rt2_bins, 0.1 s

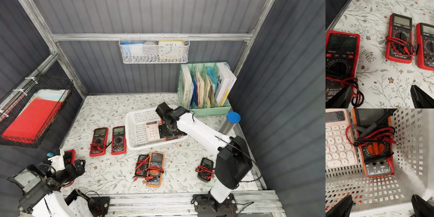R 311 -116 131, 25 -4 -97, 7 -100 6, 87. L 152 371 123, 67 8 -74, 29 -94 16, 86. Camera -52 -58 798, 63 -1 -77, -2 -100 0

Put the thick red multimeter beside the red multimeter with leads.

0 123 107 130 131 124 127 0 123 136 127 129 121 133 0
